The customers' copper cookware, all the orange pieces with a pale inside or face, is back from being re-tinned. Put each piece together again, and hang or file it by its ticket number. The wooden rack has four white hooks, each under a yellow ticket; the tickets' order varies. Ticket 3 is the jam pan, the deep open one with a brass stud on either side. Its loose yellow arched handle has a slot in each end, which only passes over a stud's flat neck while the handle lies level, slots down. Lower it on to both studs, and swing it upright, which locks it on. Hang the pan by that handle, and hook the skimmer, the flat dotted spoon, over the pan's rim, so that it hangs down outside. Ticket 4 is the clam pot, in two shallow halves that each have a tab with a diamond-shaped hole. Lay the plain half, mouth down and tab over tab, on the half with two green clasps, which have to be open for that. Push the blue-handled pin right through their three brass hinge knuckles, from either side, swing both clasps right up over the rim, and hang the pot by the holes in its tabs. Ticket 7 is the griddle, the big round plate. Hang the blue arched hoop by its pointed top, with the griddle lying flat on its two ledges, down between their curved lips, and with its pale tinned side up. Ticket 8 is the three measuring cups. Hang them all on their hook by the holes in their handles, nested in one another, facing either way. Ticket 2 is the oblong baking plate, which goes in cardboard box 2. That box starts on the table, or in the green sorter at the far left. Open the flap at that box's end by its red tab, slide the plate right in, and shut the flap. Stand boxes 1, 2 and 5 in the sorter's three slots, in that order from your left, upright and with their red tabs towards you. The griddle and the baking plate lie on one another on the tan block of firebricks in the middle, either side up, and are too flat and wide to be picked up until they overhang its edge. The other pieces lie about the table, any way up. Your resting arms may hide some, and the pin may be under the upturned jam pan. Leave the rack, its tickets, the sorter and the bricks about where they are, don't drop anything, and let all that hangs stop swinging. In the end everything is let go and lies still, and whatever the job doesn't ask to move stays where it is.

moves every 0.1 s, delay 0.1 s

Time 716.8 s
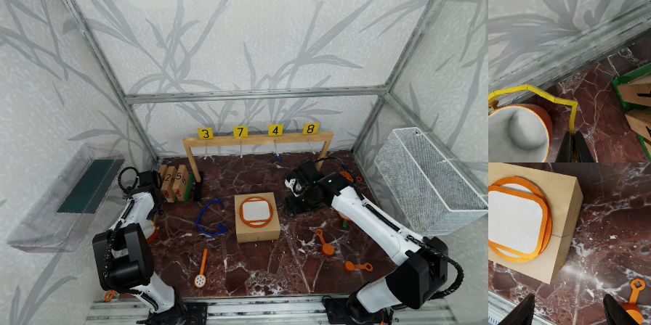C549 R541677340472594517592522532063 L394695352455587522542499591005

L500515495
L500517495
L500516495
L500514496
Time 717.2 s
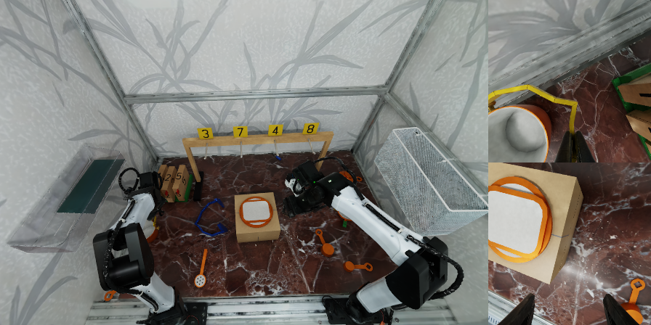C549 R541677340472594517592522532063 L394697352455587522542499591005

L500512496
L500511495497500500495
L500511495497500500495
L500511494496500500495
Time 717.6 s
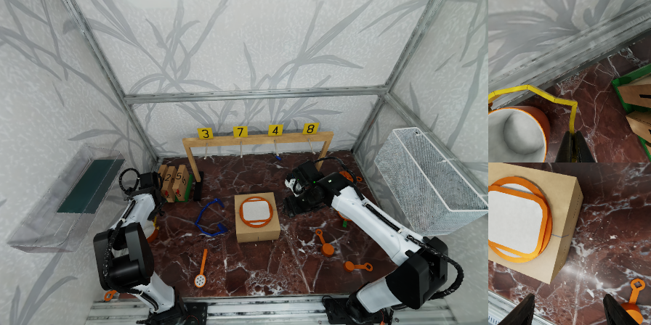C549 R541677340472594517592522532063 L394698352455586522543499591005

L500509495497500500495
L500506497
L500502497
L499500499
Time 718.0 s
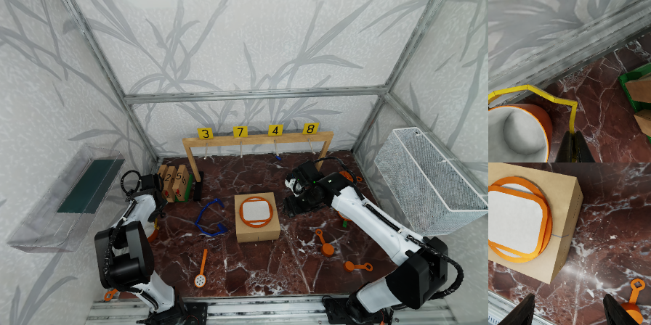C549 R541677340472594517592522532063 L395700351456587520543501590005

hold
hold
L499503500
L499506500
L500506500
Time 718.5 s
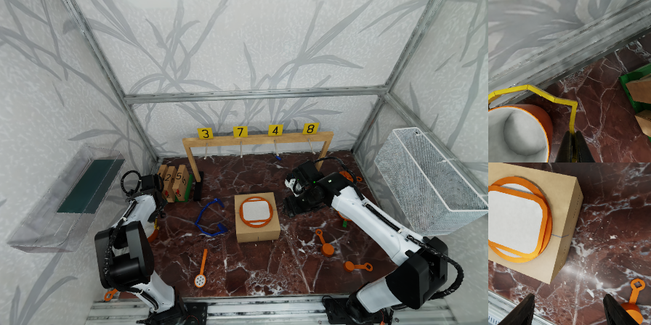C549 R541677340472594517592522532063 L395701351455587520543501590005

L500507500
L499508501
L499507501
L499508501
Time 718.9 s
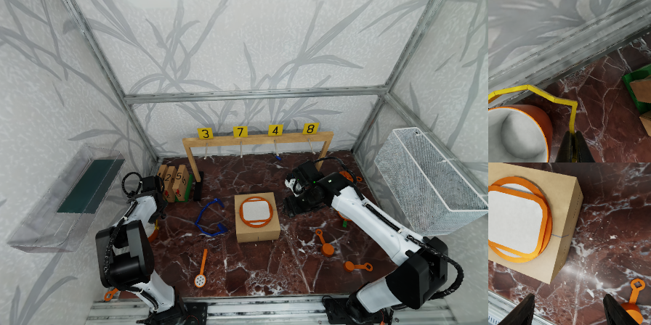C549 R541677340472594517592522532063 L394703350455587520543501590005

L499508501
L500507501500499500495
L500505501
L500502501
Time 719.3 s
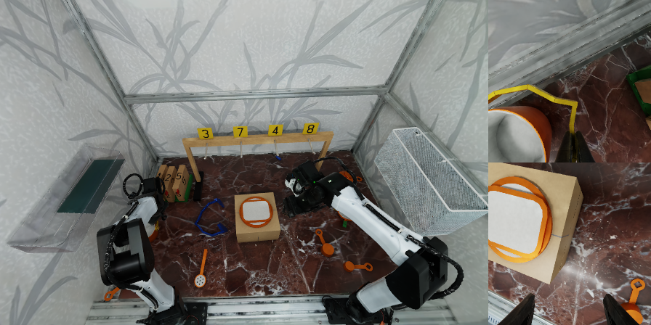C549 R541677340472594517592522532063 L394705350455587520543501590005

L500502501
L500502501
L500502501
L500502501
L500502501
L500502501
L500502501
L500502501
L500502501
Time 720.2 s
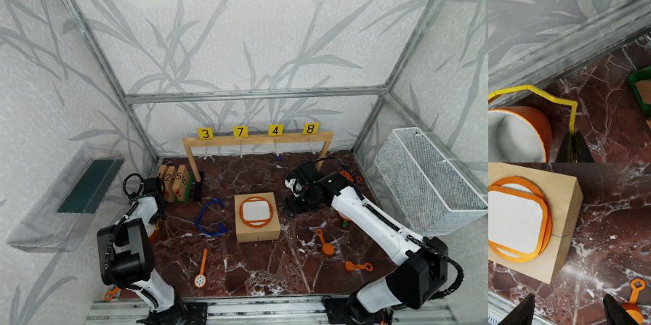C549 R541677340472594517592522532063 L394705350454587520542502591005

L500502501
hold
L498493508508500501495
L497484516515500502495
L497480514522499503495
L498476512528500504495
L499472509531500504495
L499471508532501503495
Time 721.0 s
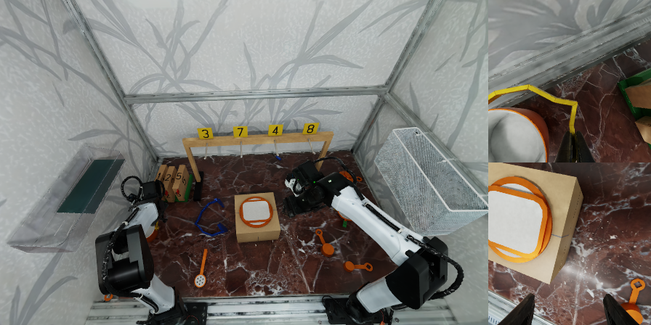C549 R541677340472594517592522532063 L394702351450579534541487590005

L500470506531501503495
L501469505531502503495
L501468503531502503495
L502466502531503503495
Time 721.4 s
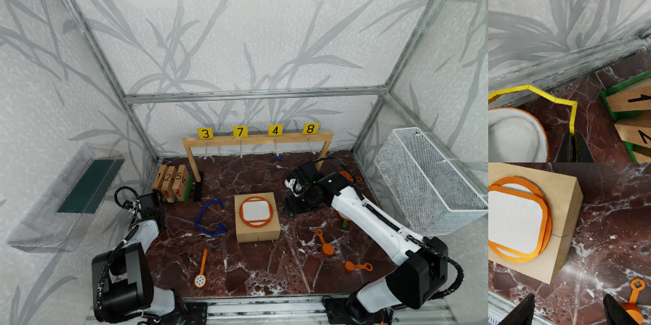C549 R541677340472594517592522532063 L394698349446566553541466585005

L502464501531503504495
L503461500531503505495
L503458499532503505495
L503455499533503505495
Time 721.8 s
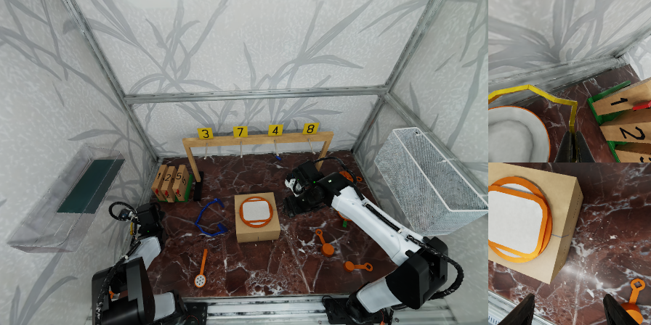C549 R541677340472594517592522532063 L394695346444550566542449575005

L503465498529503505495
L503472499525504505495
L503478500521504505495
L503482501517504504495
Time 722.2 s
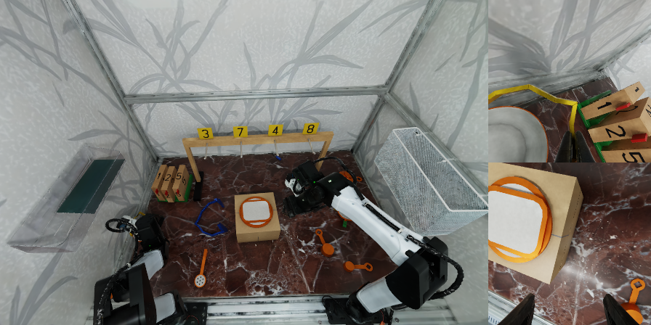C549 R541677340472594517592522532063 L395693343443535574544437564005

L503485500514503504495
L504489499512503503495
L504492499511504503495
L504494498509504503495
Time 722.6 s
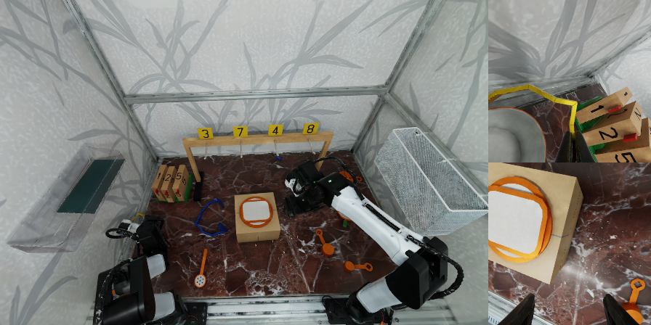C549 R541677340472594517592522532063 L395692342441525577545432557005

L504496498507504502495
L505497498504504501495
L504498499502503501495
L504498500501503501495
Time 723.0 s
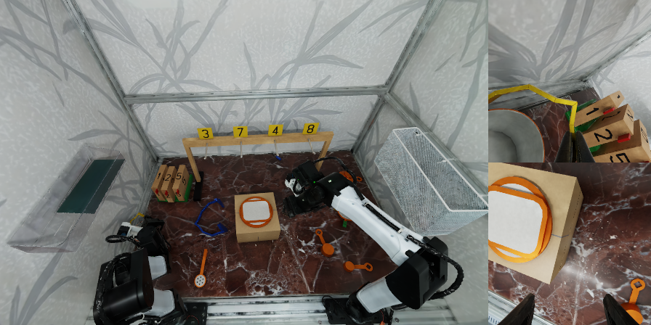C549 R541677340472594517592522532063 L395691342441520578546429553005

L504499500500503501495
L504499500500503501495
L504499500500503501495
L504499500500503501495
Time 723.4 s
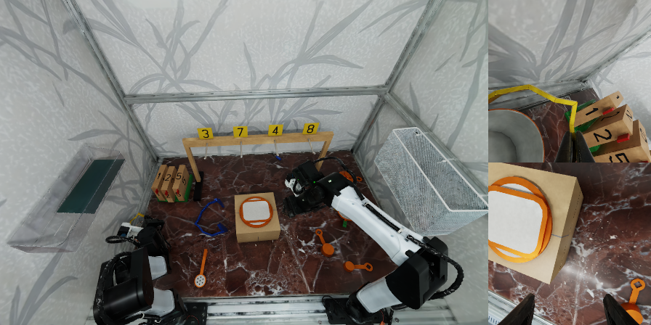C549 R541677340472594517592522532063 L395691342441519579547429552005

L503499500
L503499501
L502499501
L502499501
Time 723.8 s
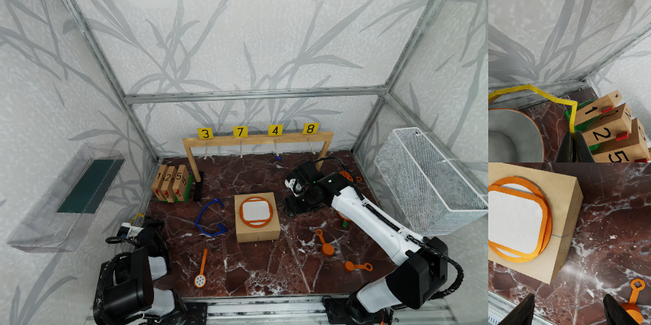C549 R541677340472594517592522532063 L395691342442519580548429552005

hold
hold
hold
hold
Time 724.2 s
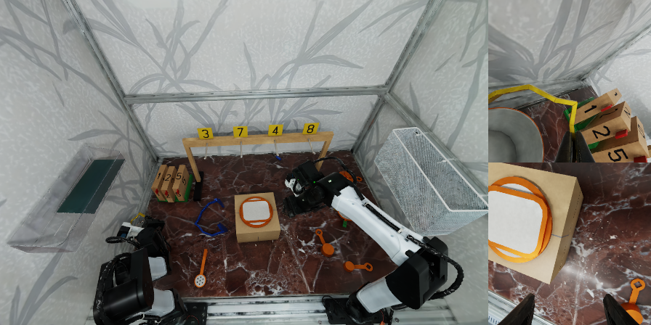C549 R541677340472594517592522532063 L396691342443519580548429552005

hold
L500490498503500501495
L500481496507499502495
L502471495510499503495
L503461496514499504495
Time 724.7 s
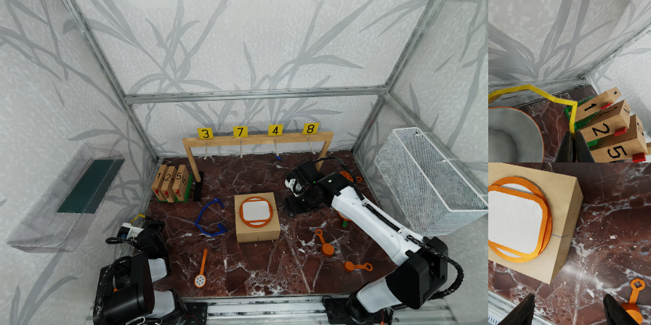C549 R541677340472594517592522532063 L397691340444520580548429552005

L515454503516501503495
L525449509518502503495
L533450515518503502495
L531453515517502501496
